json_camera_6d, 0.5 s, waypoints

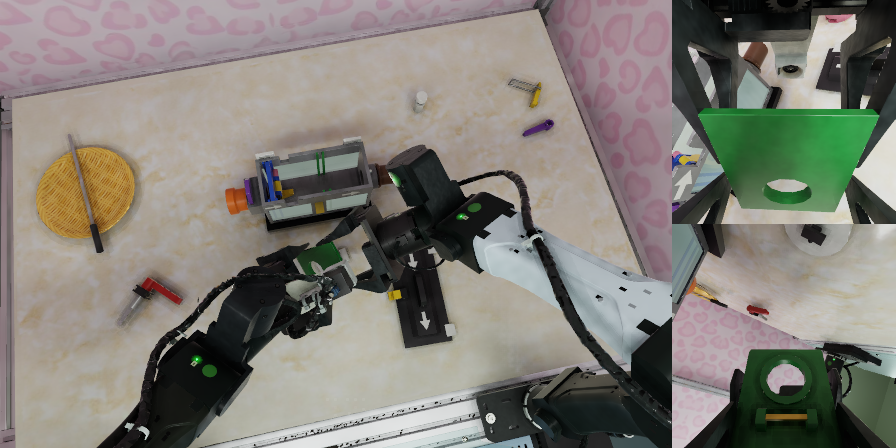R -1 58 643, -83 38 40, 47 87 13, 69. L -32 72 657, 50 -39 77, 47 87 14, 80. Camera 767, 0 -28 -96
{"right": {"position": [-0.001, 0.058, 0.643], "rotation": [0.303, -0.297, 0.905, 0.468, 0.874, 0.130], "gripper": 0.069}, "left": {"position": [-0.032, 0.072, 0.657], "rotation": [0.727, -0.294, -0.620, 0.472, 0.871, 0.140], "gripper": 0.080}}

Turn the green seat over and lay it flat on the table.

{"right": {"position": [-0.001, 0.057, 0.642], "rotation": [0.308, -0.302, 0.902, 0.465, 0.875, 0.134], "gripper": 0.059}, "left": {"position": [-0.046, 0.084, 0.635], "rotation": [0.726, -0.290, -0.623, 0.467, 0.874, 0.137], "gripper": 0.078}}
